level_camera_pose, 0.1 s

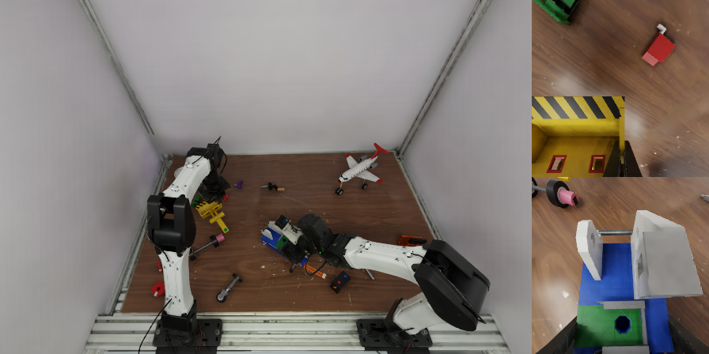R 37 801 367, -57 71 40, 58 1 81, 72. L -210 778 527, 2 100 0, 79 -1 61, 4. Camera 879, -3 77 64, 100 4 0
R509700342443571540558501581072 L447694382502600500579499561004

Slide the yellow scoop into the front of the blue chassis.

R509700342443571540558501581061 L463695383505600496560500580000
